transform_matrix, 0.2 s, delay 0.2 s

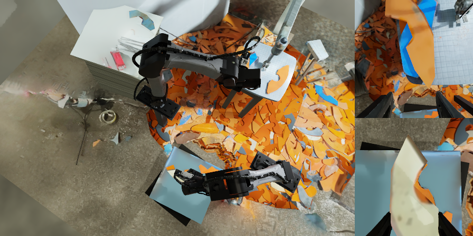R -222 7 211, -5 48 -88, 99 11 0, 60. L 216 57 576, 55 0 -84, 1 -100 1, 58. Camera -266 35 1420, 24 15 -96, 53 -85 0
right matrix: -0.101 0.994 -0.051 -0.222 0.873 0.113 0.475 0.007 0.478 0.004 -0.878 0.211; gripper: 0.060
left matrix: 0.836 0.008 0.549 0.216 0.013 -1.000 -0.005 0.057 0.549 0.011 -0.836 0.576; gripper: 0.058

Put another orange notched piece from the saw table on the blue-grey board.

right matrix: -0.240 0.961 -0.136 -0.264 0.828 0.276 0.489 0.023 0.507 0.005 -0.862 0.153; gripper: 0.019
left matrix: 0.845 0.009 0.535 0.281 0.007 -1.000 0.006 0.040 0.535 -0.001 -0.845 0.586; gripper: 0.059
